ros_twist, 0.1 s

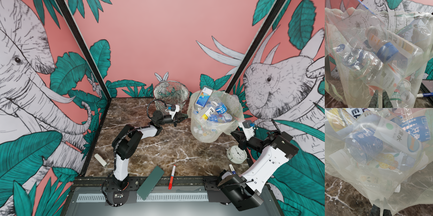R 204 -327 299, 76 45 -46, 52 -85 2, 3. L 332 -98 275, 3 -98 21, -100 -2 5, 3. Camera -101 61 890, 63 -1 -78, -1 -100 0

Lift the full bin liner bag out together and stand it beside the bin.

right_twist: {linear: {x: -0.011, y: -0.030, z: -0.091}, angular: {x: 0.05, y: 0.01, z: 0.00}}
right_gripper: {position: 0.000}
left_twist: {linear: {x: -0.004, y: -0.030, z: -0.086}, angular: {x: 0.06, y: 0.03, z: -0.02}}
left_gripper: {position: 0.000}
